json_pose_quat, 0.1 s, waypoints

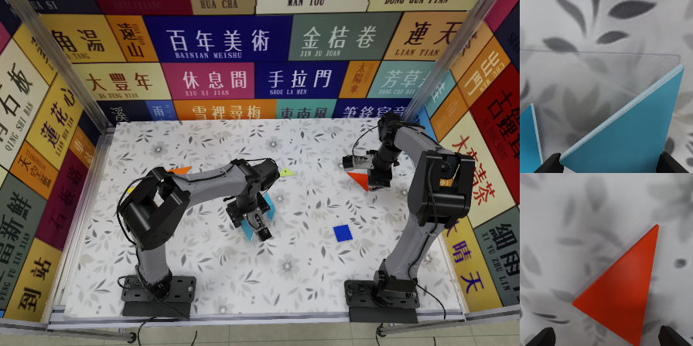R 360 -335 42, 0 0 -100, 99 -12 0, 81. L 206 65 38, -8 -6 -100, -51 86 -1, 68. Camera -141 35 906, 51 0 -86, 2 -100 1
{"right": {"position": [0.360, -0.335, 0.042], "rotation": [0.001, 0.749, 0.662, -0.001], "gripper": 0.081}, "left": {"position": [0.206, 0.065, 0.038], "rotation": [0.044, 0.266, -0.963, 0.017], "gripper": 0.068}}

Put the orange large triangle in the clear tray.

{"right": {"position": [0.361, -0.335, 0.042], "rotation": [0.006, 0.751, 0.660, 0.001]}, "left": {"position": [0.203, 0.066, 0.040], "rotation": [0.048, 0.264, -0.963, 0.011], "gripper": 0.062}}
